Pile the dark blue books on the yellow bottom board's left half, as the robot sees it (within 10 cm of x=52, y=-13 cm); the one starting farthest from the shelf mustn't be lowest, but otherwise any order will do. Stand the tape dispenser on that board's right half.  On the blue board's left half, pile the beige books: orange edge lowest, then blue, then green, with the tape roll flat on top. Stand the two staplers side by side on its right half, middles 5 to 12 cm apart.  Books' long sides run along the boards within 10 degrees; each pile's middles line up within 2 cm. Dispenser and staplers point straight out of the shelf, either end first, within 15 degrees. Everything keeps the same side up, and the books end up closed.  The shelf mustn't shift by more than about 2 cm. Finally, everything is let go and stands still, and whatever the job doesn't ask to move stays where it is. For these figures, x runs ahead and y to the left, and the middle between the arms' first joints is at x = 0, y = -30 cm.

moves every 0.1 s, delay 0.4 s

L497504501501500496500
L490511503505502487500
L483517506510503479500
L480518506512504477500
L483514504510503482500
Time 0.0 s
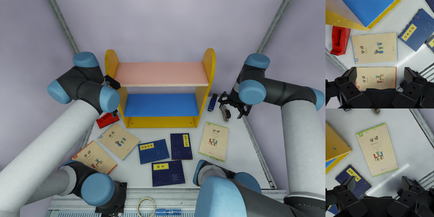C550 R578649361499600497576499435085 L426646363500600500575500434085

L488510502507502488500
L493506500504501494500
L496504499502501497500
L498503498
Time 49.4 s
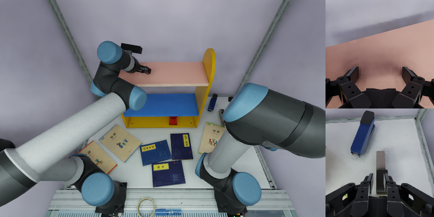C550 R599694397504585552600501490011 L466619412524573564594500466078

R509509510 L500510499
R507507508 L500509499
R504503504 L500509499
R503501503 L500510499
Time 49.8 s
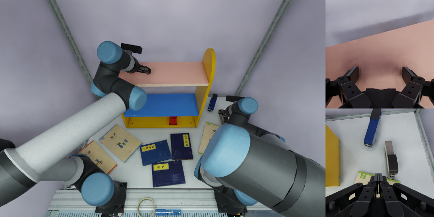C550 R592687388506587548599501486001 L466619412524573564594500466078

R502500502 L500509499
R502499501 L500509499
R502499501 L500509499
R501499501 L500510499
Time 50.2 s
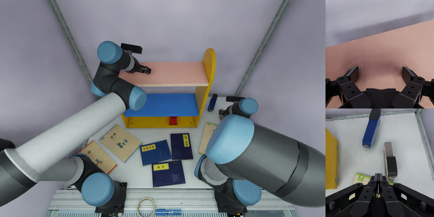C550 R593688390505587549599501488001 L466619412524573564594500466078

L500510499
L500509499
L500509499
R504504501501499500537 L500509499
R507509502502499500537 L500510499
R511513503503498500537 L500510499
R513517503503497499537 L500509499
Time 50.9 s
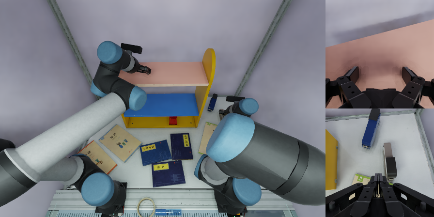C550 R594688390506587549599501488001 L466619412524573564594500466078

R513519502503497499530 L500509499
R514521502503497499515 L500510499
R514521502503497500500 L500510499
R512520501503497500500 L500509499
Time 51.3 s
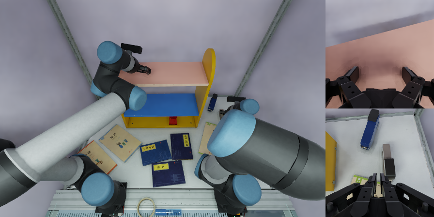C550 R596690391505586551599501489023 L466619412524573564594500466078

R511520502503498500523 L500509499
R509521503502498500523 L500509499
R509522505502498500523 L500509499
R509522505502498500523 L500510499
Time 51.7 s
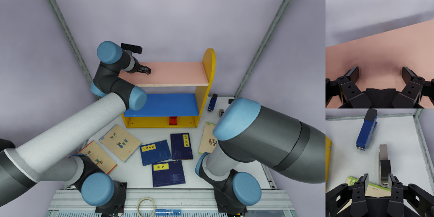C550 R599694392505584554600500491038 L466619412524573564594500466078

R509523506502498500516 L500509499
R508523506 L500509499
R508523506502498500500 L500509499
R506519504 L500510499
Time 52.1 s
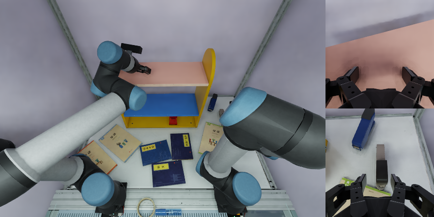C550 R602699393504583556600500493060 L466619412524573564594500466078

R504518506 L500510499
R502519507 L500509499
R500520509 L500509499
R500520512 L500510499
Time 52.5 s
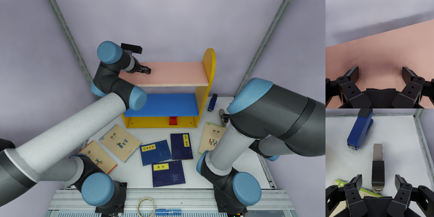C550 R605703395503582557600500494061 L466619412524573564594500466078

R499519511 L500510499
R499518511 L500509499
R499517511 L500509499
R499516510 L500510499
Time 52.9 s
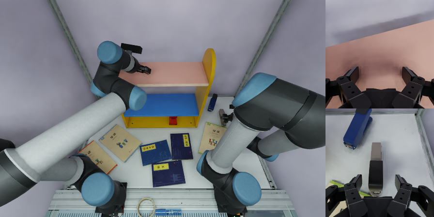C550 R605708397503581558600500495061 L466619412524573564594500466078

R499515510 L500510499
R499514509 L500509499
R499513508 L500509499
R500512508 L500510499
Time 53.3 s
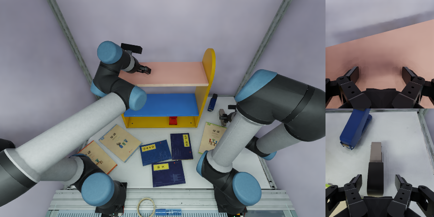C550 R606712400503581558600500495061 L466619412524573564594500466078

R500510506 L500510499
R499509505 L500509499
R499508505 L500509499
R499508504 L500509499
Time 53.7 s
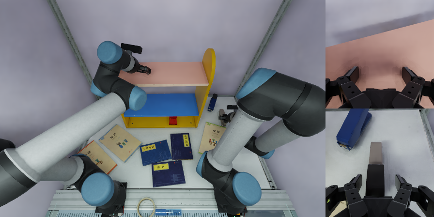C550 R606715402503581558600500495061 L466619412524573564594500466078

R499507504 L500510499
R499507504 L500509499
R499506504 L500509499
R499506503 L500509499
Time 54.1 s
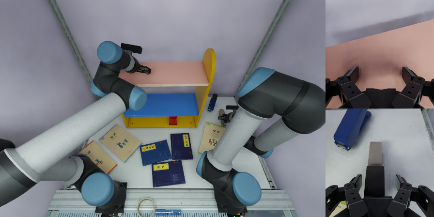C550 R606717404503581558600500495061 L466619412524573564594500466078

R499505503 L500510499
R499505502 L500509499
R499505502 L500509499
R499504502 L500509499
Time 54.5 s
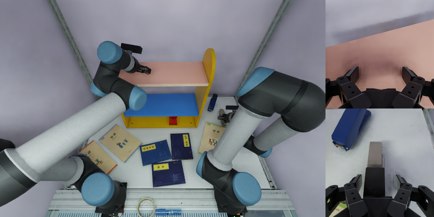C550 R606718405503581558600500495061 L466619412524573564594500466078

R499504502 L500510499
R499504502 L500510499
R499504502 L500509499
R499504502 L500509499
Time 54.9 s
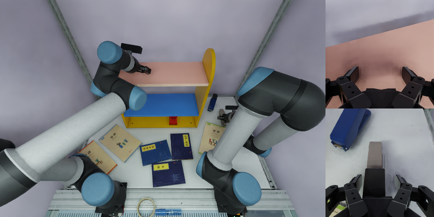C550 R606719406503581558600500495061 L466619412524573564594500466078

R499504502 L500510499
R499505502 L500509499
R499505501 L500509499
R499505500500500500460 L500509499
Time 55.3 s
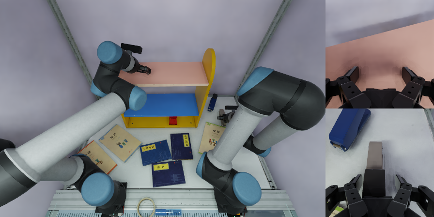C550 R606720406503581558600500495061 L466619412524573564594500466078

R498504500499500500460 L500510499
R498503499499500500460 L500510499
R498503499 L500509499
R498503499499500500460 L500509499
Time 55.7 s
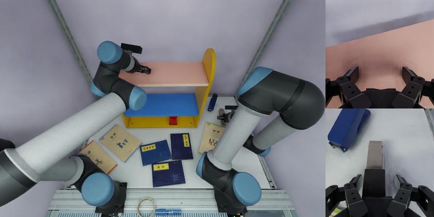C550 R606721407503581558600500495061 L466619412524573564594500466078

R499502499499500501460 L500510499
R499502498499500501468 L500509499
R499503498499500501468 L500509499
R498503498499500501468 L500509499
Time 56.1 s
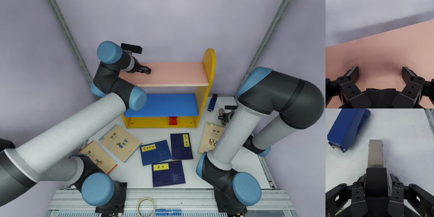C550 R606721407503581558600499495032 L466619412524573564594500466078

R498502498 L500509499
R498502498 L500510499
R498503498 L500509499
R498502498 L500509499
R498502498 L500509499
R498503498 L500510499
R499502498 L500510499
R499502498 L500509499
R498502498 L500509499
R498502498 L500510499
R498502498 L500509499
R498502498 L500509499
R498483492 L500509499
R498464487 L500509499
R491450477498501500490 L500510499
R484441469497502500490 L500510499
R473441458495504501490 L500509499
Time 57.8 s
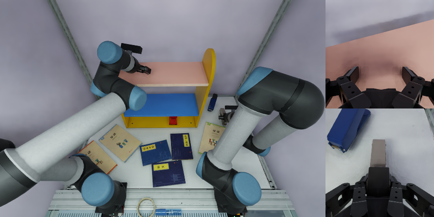C550 R606721407503581558600500495031 L466619412524573564594500466078

R464443451494506501490 L500509499
R457447445493507501490 L500510499
R453450442492507501490 L500510499
R452452441492508501490 L500509499
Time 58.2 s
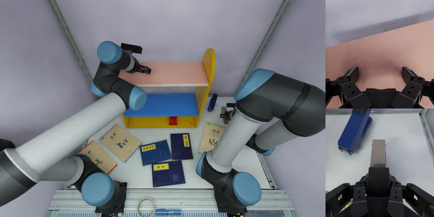C550 R604708402503582557600500494031 L466619412524573564594500466078

R451453440491508502490 L500509499
R450453439491508502490 L500509499
R461465453493506501490 L500509499
R461465452493506501490 L500510499
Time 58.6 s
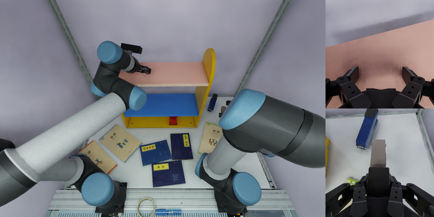C550 R594695390506585552599500488031 L466619412524573564594500466078

R459463453493505501490 L500509499
R454457451493505501490 L500509499
R449453452494503501490 L500509499
R445451454494502501490 L500510499
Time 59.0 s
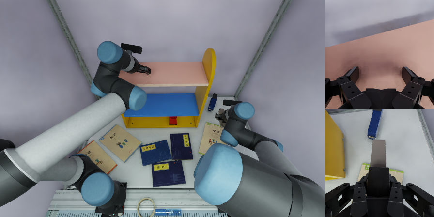C550 R584685377508589546598501482031 L466619412524573564594500466078

R443451460495499500490 L500509499
R442452465496497500490 L500509499
R439453472497494500490 L500509499
R437453477499492500490 L500509499
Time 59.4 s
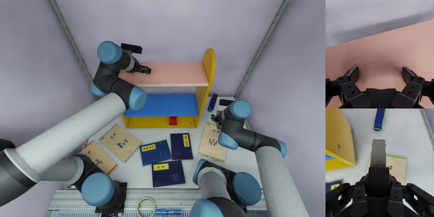C550 R573675367508591541598501479031 L466619412524573564594500466078

R433452482499490500490 L500510499
R431451484500489500490 L500510499
R447463488500491500490 L500509499
R463475492500494499490 L500509499
